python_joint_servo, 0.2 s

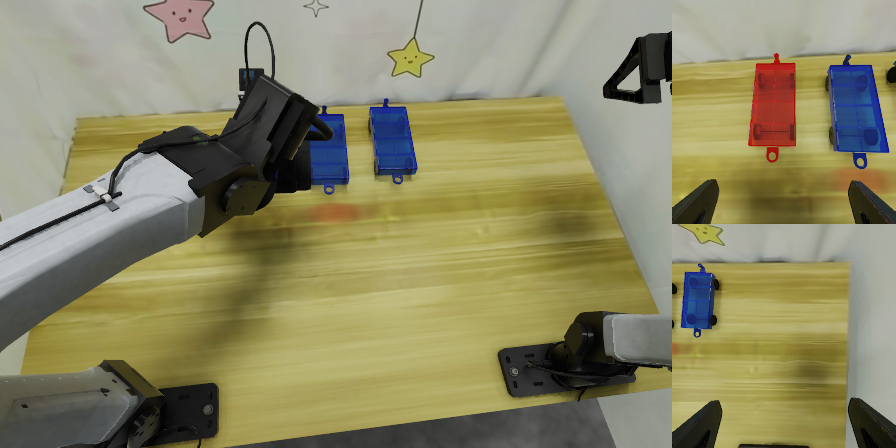R joints -12 78 98 -84 -7 -11, 276 -346 300, 45 3 -89, 2 -100 -3, 92. L joints -43 80 58 -32 -27 -31, 313 127 156, 69 -1 -72, -4 -100 -3, 92. Camera -38 87 631, 44 -11 -89, -12 -99 6
right.servo_j([-0.206, 1.356, 1.711, -1.474, -0.127, -0.189])
right.gripper.move(0.092)
left.servo_j([-0.746, 1.404, 1.005, -0.555, -0.474, -0.535])
left.gripper.move(0.092)

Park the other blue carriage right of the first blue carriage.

left.servo_j([-0.734, 1.370, 0.989, -0.541, -0.468, -0.523])
